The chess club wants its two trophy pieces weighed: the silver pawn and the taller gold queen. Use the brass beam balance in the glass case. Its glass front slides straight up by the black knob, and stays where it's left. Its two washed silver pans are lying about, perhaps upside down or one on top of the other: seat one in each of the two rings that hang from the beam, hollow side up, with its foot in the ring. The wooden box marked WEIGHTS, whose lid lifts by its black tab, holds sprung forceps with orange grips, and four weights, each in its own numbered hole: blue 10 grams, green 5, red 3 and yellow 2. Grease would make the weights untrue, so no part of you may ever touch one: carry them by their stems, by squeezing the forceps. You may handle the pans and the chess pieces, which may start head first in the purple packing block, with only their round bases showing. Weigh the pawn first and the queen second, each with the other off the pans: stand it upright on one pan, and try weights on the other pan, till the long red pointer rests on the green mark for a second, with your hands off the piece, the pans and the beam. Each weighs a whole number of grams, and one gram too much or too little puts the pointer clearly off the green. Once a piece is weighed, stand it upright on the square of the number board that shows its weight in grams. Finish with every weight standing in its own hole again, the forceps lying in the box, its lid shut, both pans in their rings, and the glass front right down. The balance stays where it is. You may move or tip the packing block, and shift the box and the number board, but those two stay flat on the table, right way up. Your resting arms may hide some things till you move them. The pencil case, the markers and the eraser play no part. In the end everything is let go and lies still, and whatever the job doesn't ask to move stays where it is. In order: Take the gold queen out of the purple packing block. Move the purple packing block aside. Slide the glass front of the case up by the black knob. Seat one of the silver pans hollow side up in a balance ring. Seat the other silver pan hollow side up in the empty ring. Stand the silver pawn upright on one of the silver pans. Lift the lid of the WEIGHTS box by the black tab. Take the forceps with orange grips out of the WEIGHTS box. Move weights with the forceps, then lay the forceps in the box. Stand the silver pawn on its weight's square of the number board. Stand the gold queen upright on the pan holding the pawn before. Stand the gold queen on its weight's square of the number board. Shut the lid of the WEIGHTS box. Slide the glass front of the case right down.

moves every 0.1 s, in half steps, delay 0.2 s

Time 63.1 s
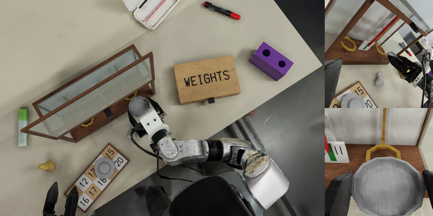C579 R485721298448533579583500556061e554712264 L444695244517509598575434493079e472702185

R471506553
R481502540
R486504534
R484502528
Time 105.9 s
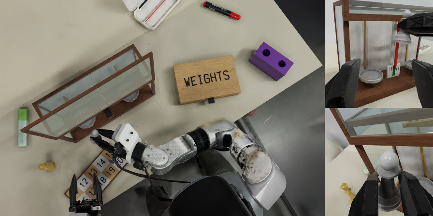C579 R458696273409513540542530586016e542703274 L453701250491489599600499508045e488699172

R485552505529510488500 L458518499469486497500
R488544500522504492500 L469506499479490496500
R492538497517500492500 L476500501483490496500
R494534498513500494500 L480498501487492499500
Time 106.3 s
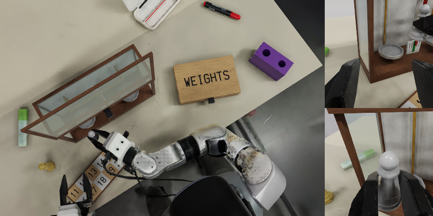C579 R455706275414513549551513585015e538704271 L446706250484509598599499516045e483695171

R493526496512498496500 L483496501488494500500
R494520494509498497500 L482496498491496499500
R496516495509498497500 L485494497491496499500
R495516492507498497500 L485496497493494500500
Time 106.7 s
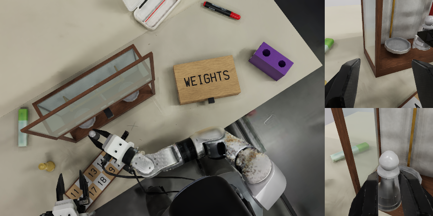C579 R455711276415513551552506585015e538705270 L444706251482516597598499518045e480693170

R495516492507498497500 L487494499493494500500
R495514492507498497500 L485494497493496500500
R497510491506498499500 L488494497
R497504491 L489494495
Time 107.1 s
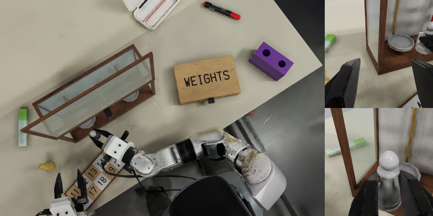C579 R455715277415514552552501585015e538705269 L443706252481521596598499519045e479691170

R498500489 L489494495
R498498489 L491494496
R498498489 L491494496
R497496491 L492496495
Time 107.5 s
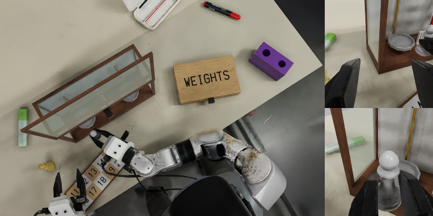C579 R455716277416513552552500585015e538705268 L443706252482522596598498519045e478690171

R498498492 L493496496
R499498494 L495498497
R498498496 L497500498
hold
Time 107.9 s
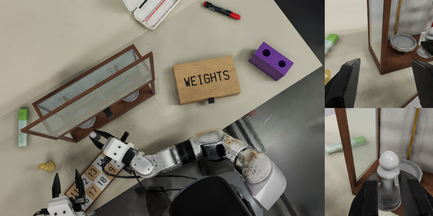C579 R454715276415513551552500586015e537705268 L442706251480521596598499520045e478690170

hold
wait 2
R487502520
R475504539
R467504555
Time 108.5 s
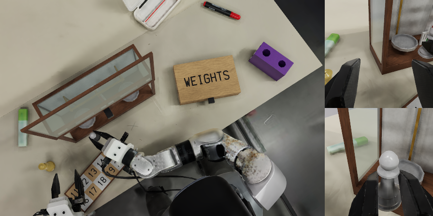C579 R454716276414513550551500586015e536705268 L441706251480522596598499521045e478690170

R467506559500502500500
R477506543
R482508539
R483508534
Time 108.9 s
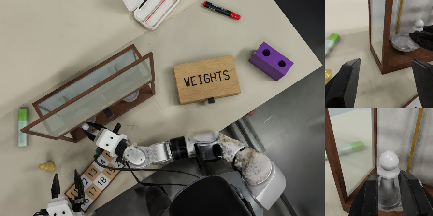C579 R448716284414512550550499586015e533702268 L441706251480522596598499521045e478690170

R482506536
R489510528
R496514521
R498516511
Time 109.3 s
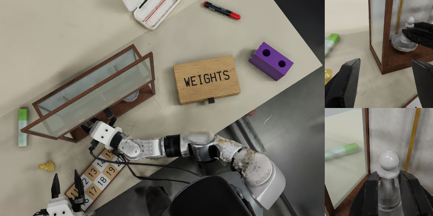C579 R445717288414512550550499586015e530701267 L441706251480522596598499521045e478690170

R500516507
R501512506
R501512506
R500516504
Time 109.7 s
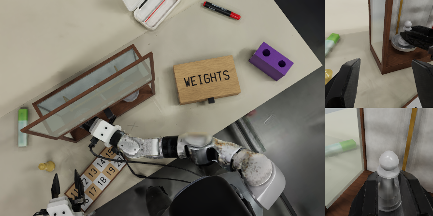C579 R445720289414512550551499586015e528700265 L441706251480522596598499521045e478690170

R501516503
R503510507
R501502506
R501500503501500498517
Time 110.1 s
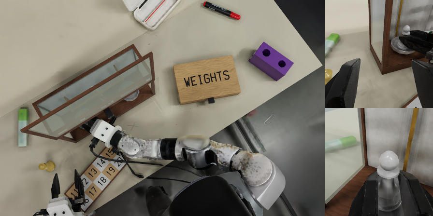C579 R445722289414512550551500586015e527700263 L441706251480522596598499521045e478690170

R501500503501500498517
R501500503501500498512
hold
hold
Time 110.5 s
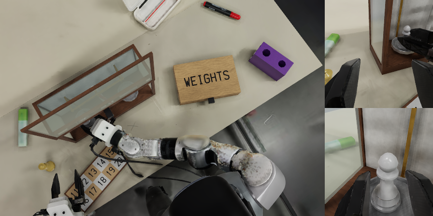C579 R445722289414512550551500586031e527700263 L441706251480522596598499521045e478690170

hold
hold
hold
hold
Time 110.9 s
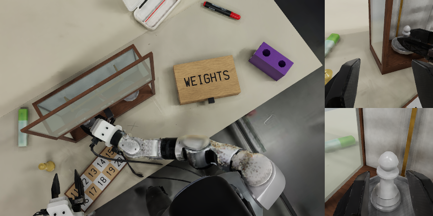C579 R445723289414512550550499586031e529701265 L441706251480522596598499521045e478690170

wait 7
R523496486
R546492473
R560486451
R557480437501494503500
R564480453496500500510
R573484468489506495510
